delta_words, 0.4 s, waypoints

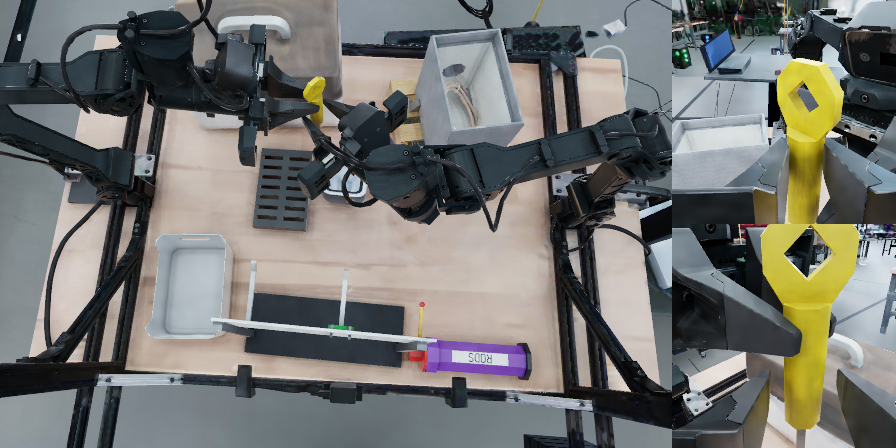R -26 582 320, -67 14 73, 73 1 68, 35. L -35 551 321, 99 14 -4, -4 0 -100, 18. Camera 942, 0 96 27, 100 0 0

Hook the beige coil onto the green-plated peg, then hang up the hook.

R up 1 near 2 tipaway 0 close 35 L up 1 away 1 tipaway 0 close 18
